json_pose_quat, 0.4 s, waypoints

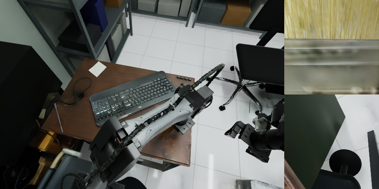R 296 -259 133, 11 16 -98, -41 -89 -19, 93. L 310 -23 103, 2 -2 -100, -59 -81 0, 22. Camera 88 64 705, 48 13 -87, 26 -97 0
{"right": {"position": [0.296, -0.259, 0.133], "rotation": [0.090, -0.972, 0.215, -0.039], "gripper": 0.093}, "left": {"position": [0.310, -0.023, 0.103], "rotation": [0.007, 0.950, -0.311, 0.014], "gripper": 0.022}}

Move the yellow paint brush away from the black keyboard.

{"right": {"rotation": [0.091, -0.972, 0.214, -0.040]}, "left": {"position": [0.304, -0.078, 0.086], "rotation": [0.003, 0.999, -0.037, -0.002], "gripper": 0.000}}
